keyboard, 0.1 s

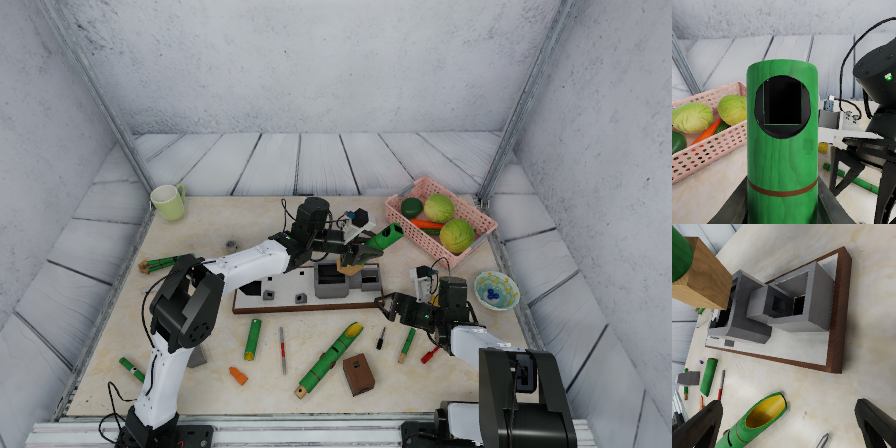R 134 806 418, -68 51 53, 68 71 19, 92. L 100 682 512, 97 24 5, 4 3 -100, 39. Camera 881, 0 76 65, 100 0 0

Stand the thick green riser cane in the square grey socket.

L> x39
